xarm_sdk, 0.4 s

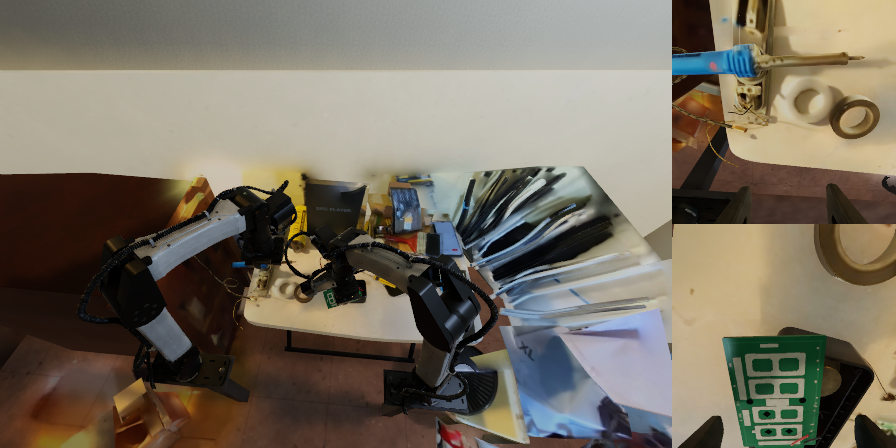R 228 -72 65, 1 3 -100, 93 37 2, 77. L 246 133 146, 0 0 -100, 10 -99 0, 46. Camera -126 -69 826, 62 3 -79, 8 -100 2
right.set_servo_cartesian([228.3, -71.8, 65.0, 178.7, -1.2, 112.0])
right.set_gripper_position(697)
left.set_servo_cartesian([246.2, 132.8, 146.2, -179.8, 0.1, 5.8])
left.set_gripper_position(411)

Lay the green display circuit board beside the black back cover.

right.set_servo_cartesian([223.3, -77.1, 46.6, 180.1, -0.3, 112.5])
left.set_servo_cartesian([246.0, 133.1, 146.2, -179.7, 0.2, 5.8])
left.set_gripper_position(405)
